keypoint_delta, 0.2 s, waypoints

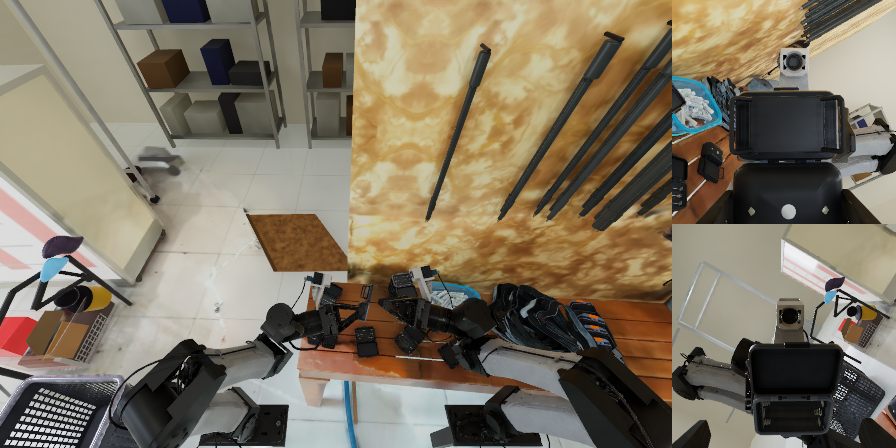R 111 613 293, -97 -12 23, 0 87 49, 87. L 44 627 282, 97 -10 21, 1 -88 -48, 61. Camera 854, -1 74 67, 100 2 0

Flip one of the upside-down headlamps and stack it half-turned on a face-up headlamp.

R500501500499505504500498499 L500497500498507507499488498
